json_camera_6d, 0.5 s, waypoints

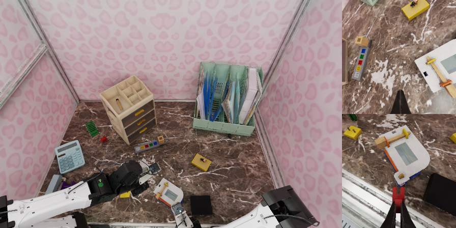R 35 412 729, -30 -2 95, 89 -35 28, 9. L -100 259 790, 46 9 89, 47 82 -32, 0. Camera 912, -1 -63 -77
{"right": {"position": [0.035, 0.412, 0.729], "rotation": [-0.333, -0.935, -0.121, 0.894, -0.354, 0.275], "gripper": 0.009}, "left": {"position": [-0.100, 0.259, 0.790], "rotation": [0.757, -0.562, -0.334, 0.468, 0.823, -0.323], "gripper": 0.000}}

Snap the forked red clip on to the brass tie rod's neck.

{"right": {"position": [0.036, 0.407, 0.728], "rotation": [-0.327, -0.934, -0.145, 0.897, -0.355, 0.265], "gripper": 0.000}, "left": {"position": [-0.081, 0.279, 0.792], "rotation": [0.473, -0.858, 0.200, 0.835, 0.365, -0.411], "gripper": 0.000}}
